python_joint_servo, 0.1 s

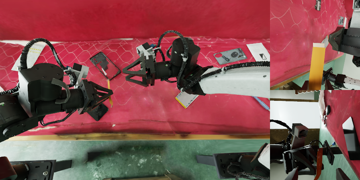R joints 40 114 61 42 -52 79, 298 19 159, -4 99 -12, 4 -12 -99, 52. L joints -47 76 43 -1 16 -75, 231 85 149, 34 -76 -55, 16 -53 83, 22. Camera 63 6 554, 41 -2 -91, -3 -100 1
right.servo_j([0.690, 1.994, 1.059, 0.732, -0.905, 1.370])
right.gripper.move(0.052)
left.servo_j([-0.816, 1.332, 0.742, -0.021, 0.282, -1.307])
left.gripper.move(0.022)

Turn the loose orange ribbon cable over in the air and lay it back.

right.servo_j([0.627, 1.921, 1.202, 0.099, -0.870, 1.022])
right.gripper.move(0.053)
left.servo_j([-0.964, 1.571, 1.119, -0.599, -0.070, -1.368])
left.gripper.move(0.016)
